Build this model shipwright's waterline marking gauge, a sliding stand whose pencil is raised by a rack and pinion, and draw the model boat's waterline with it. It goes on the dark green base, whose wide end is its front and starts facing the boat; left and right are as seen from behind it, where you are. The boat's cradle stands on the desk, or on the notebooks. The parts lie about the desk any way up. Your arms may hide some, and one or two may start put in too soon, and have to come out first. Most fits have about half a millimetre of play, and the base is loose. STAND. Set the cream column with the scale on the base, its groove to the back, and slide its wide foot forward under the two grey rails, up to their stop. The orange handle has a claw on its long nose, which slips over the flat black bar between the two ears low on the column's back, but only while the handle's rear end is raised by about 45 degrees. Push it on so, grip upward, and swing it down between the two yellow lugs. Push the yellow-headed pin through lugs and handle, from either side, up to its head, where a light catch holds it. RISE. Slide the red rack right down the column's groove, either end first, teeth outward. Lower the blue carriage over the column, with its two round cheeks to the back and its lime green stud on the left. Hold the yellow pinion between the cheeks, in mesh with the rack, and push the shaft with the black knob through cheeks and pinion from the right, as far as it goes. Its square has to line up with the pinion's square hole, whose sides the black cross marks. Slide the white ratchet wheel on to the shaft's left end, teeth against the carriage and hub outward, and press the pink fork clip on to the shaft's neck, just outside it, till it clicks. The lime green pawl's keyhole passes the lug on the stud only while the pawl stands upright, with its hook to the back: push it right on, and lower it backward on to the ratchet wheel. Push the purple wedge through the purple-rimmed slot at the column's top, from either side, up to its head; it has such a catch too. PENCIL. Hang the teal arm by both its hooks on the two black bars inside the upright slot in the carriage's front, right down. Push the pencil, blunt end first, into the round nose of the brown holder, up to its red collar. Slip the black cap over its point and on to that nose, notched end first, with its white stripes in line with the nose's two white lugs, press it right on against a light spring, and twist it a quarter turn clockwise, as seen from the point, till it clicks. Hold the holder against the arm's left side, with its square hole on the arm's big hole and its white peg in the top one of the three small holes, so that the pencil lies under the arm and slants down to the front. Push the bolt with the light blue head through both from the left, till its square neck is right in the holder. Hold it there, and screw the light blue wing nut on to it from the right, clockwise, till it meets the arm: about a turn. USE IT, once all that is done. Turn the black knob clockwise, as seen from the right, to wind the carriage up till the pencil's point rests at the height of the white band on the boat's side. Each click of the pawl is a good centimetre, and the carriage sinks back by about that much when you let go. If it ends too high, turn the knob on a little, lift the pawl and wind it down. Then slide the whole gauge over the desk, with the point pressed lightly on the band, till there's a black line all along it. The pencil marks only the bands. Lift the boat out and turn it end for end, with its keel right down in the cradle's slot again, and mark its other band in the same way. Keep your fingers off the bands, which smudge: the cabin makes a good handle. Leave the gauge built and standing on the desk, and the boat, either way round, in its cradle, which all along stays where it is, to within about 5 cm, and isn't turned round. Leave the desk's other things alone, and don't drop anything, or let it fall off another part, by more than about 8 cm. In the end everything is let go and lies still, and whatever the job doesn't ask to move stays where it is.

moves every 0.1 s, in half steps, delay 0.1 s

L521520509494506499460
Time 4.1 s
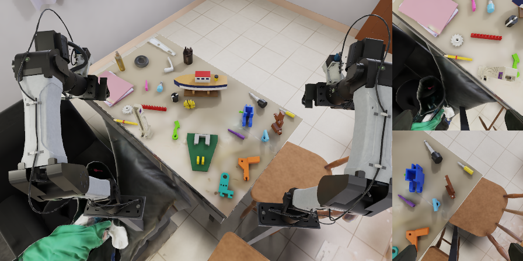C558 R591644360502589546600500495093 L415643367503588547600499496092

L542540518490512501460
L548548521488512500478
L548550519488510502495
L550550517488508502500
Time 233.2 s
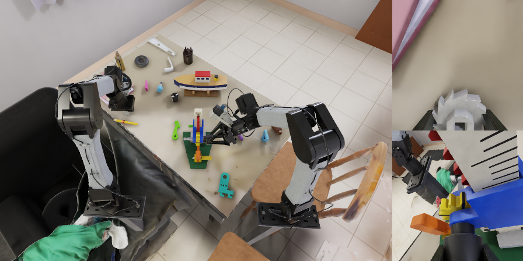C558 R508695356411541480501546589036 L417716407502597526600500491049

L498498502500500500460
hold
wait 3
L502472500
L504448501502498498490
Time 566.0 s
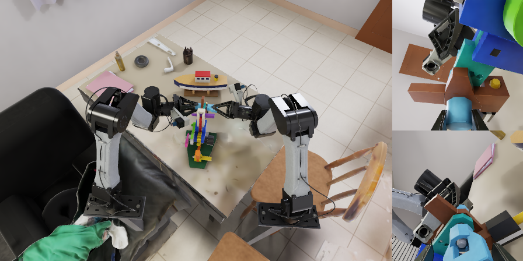C558 R513691391402498518511572569059 L498691393599507515498595470024

R496504497657502471500 L497502504
R496504497655502473500
R496504497655502473500
R497504495655502473500
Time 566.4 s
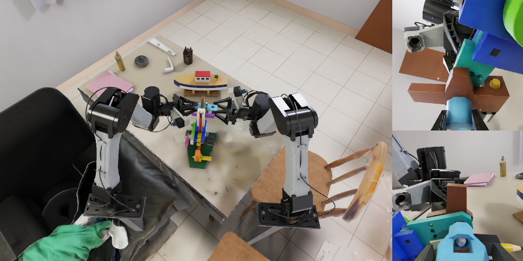C558 R513691391402498517517501598059 L498691393599507515498595470024

R497506495655502471500
R495506495655502471500
R495506495655502471500
R496506497653502473500
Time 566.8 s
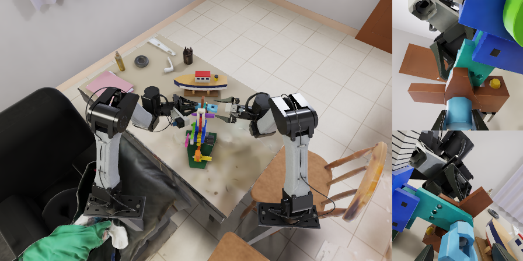C558 R513691391402498517513429569059 L498691393599507515498595470024

R496506497608502481500
R496506497564500487500
R496506497529500494460
R497506495510498497460
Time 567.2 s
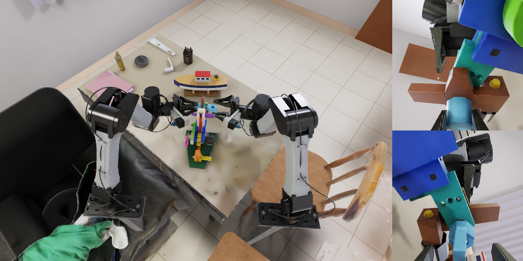C558 R513691391402498517507405530038 L498691393599507515498595470024

R495506495502498498462
R495506495498498500480
R496504497498498500490
R498506498496500499491
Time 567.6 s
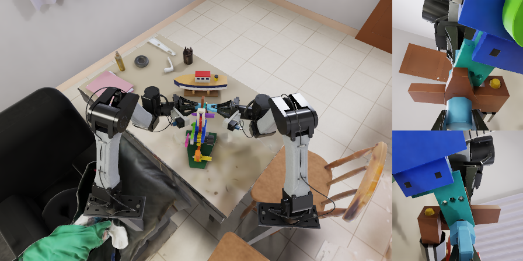C558 R513691391402498517506404527010 L498691393599507515498595470024

R498506498496500499491
R498504498
R498504498
R498504498
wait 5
R496502499481498503491
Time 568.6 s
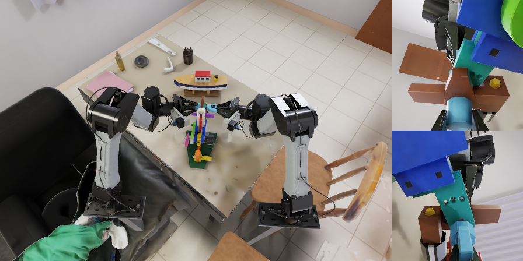C558 R513692391402498518506404528010 L498692393599507515498595470024

R494502499467498506491
R494502499426496512491
R494502499392496519491
R494500499367496524491
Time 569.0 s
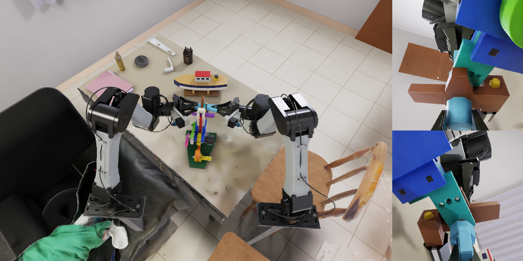C558 R513692391402499518511416553010 L498692393599507515498595470024

R496500499353496526491
R496500499349494528491
R496498497347494527491
R496498497343494529491
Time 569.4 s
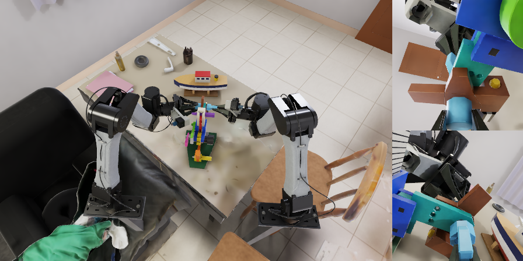C558 R513692391402499519519471594010 L498692393598507516498595469024

R496496497338494530491 L501498496
R498496498340494530491
R498498500334494530491
R498498500336494530491
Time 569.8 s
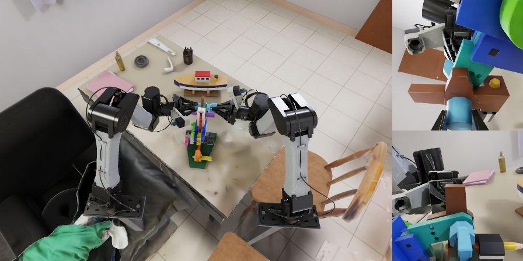C558 R512691391402498519516547587010 L498692393599507515498595469024

R500498500339496528491
R500500500334496530491
R500498500341496528491
R500500500336496530491
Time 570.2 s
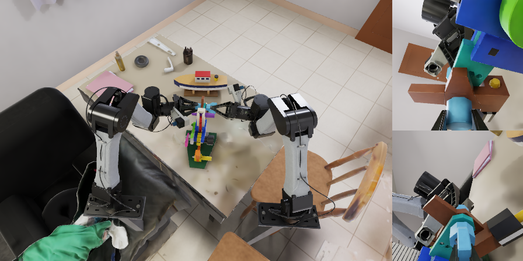C558 R512691392402498518504596529010 L498692393599507515498595470024

R502500500339496528491
R502500500384496520491
R502500500428498512491
R502500502463498507491
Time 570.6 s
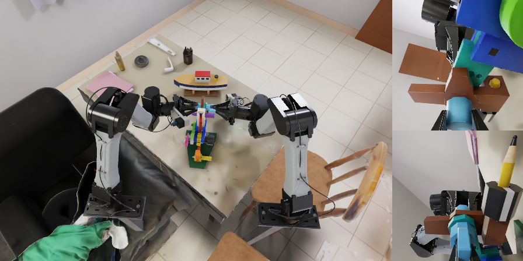C558 R512692392402498518492594468010 L498692393599507515498595470024

R502500502481500503491
R502500502490500503491
hold
hold
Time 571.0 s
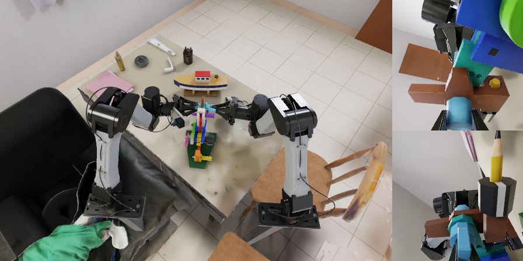C558 R512692392402498518491591460010 L498692393599507515498595470024

hold
hold
hold
hold
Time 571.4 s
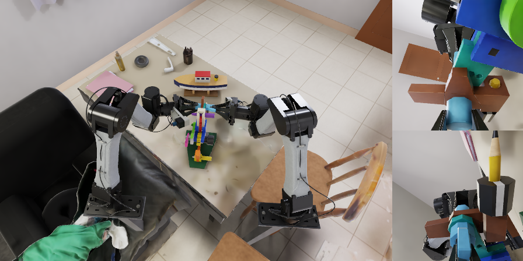C558 R512692392402498518491591459010 L498692393599507515498595470024

hold
R500500500
R498500500500500500491
R498500500500500500540
R500502500500500500540
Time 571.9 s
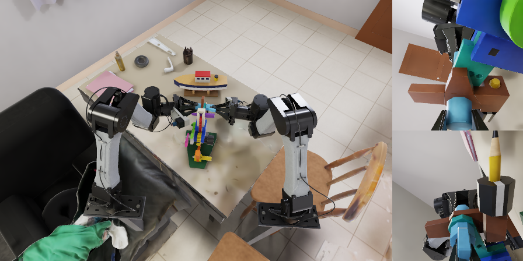C558 R512692392402498518491591459024 L498691393599507515498595470024

R498500500500500500536
R498498500502500500512
R498496500502500500505
hold
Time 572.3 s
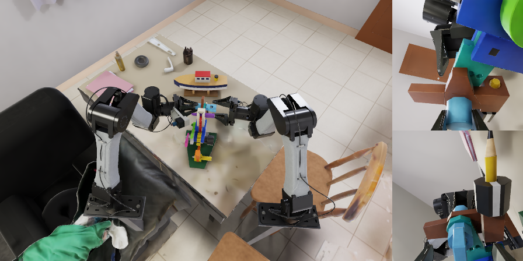C558 R512692392402498518491591459059 L498691393599507515498595470024

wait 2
R502498500
R506496503504500501500
R504496503547500492500
R504498503591502484500
R502498502626502479500
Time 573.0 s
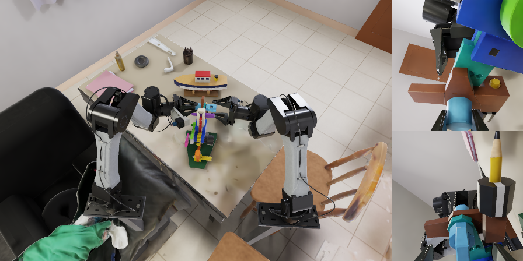C558 R512692392402498518493596473059 L498691393599507515498595470024

R502498502645504476500
R504500503653504473500
R504502503657504471500
R504502503661504472500
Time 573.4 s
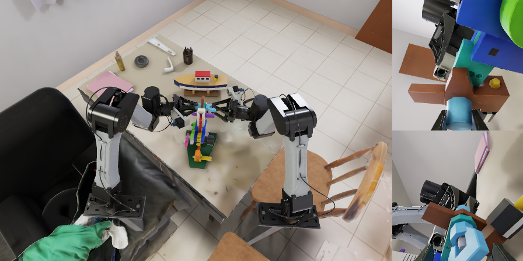C558 R512691391402497518505591542059 L498692393599507515498595470024

R502500502661504472500
R502500502661504472500
R502500502661504472500
R504500503661504472500
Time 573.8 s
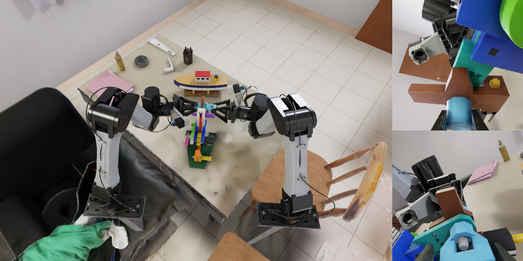C558 R512691391402497518516534593059 L498692393599507515498595470024

R504500503661504472500
R502500502661504472500
R502500502661504472500
R502500502661504472500
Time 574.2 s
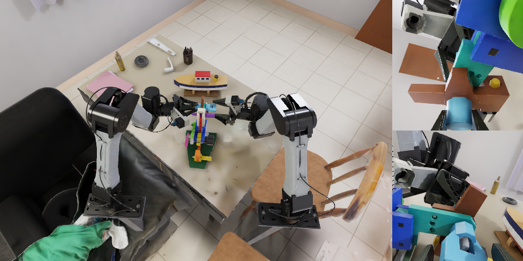C558 R512691391402498518517457589059 L498692393599507515498595470024

R504502503659504472500
R502500502616502480500
R502502502570502488500
R502500502535500495460
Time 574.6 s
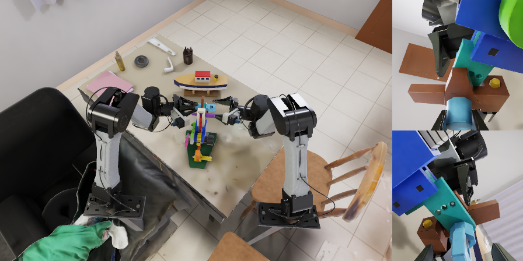C558 R512692391402498518510412546059 L498692393599507515498595470024

R504502503517500496460
R504502503508500497462
R502502502504500499480
R502500502502500500491
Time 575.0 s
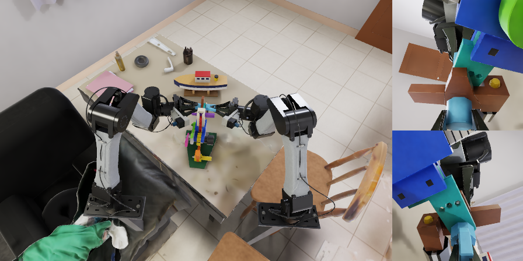C558 R512692390402498517509408539010 L498692393599507515498595470024

R502500502500500500491
R500500502498500500491
hold
hold
hold
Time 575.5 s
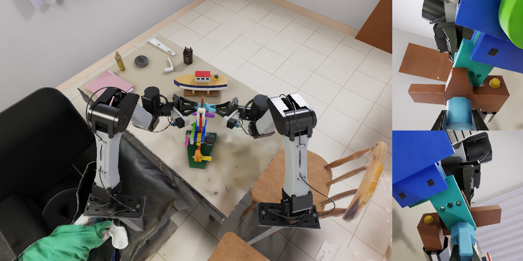C558 R512692390402498517509408539010 L498692393599507515498595470024

hold
R500500502483500504491
R498500502467500506491
R498500502425498514491
R498500502390498519491
